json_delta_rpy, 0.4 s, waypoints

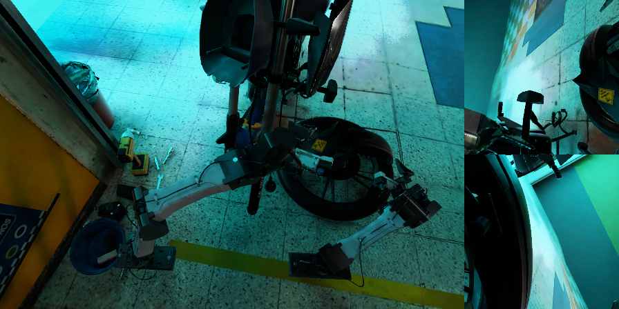R 402 -637 308, 98 19 4, 5 -47 88, 92. L 270 -204 676, 56 -76 -33, -50 1 -87, 92. Camera -105 -13 1268, 49 3 -87, 5 -100 -1

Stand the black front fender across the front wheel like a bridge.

{"done": true}
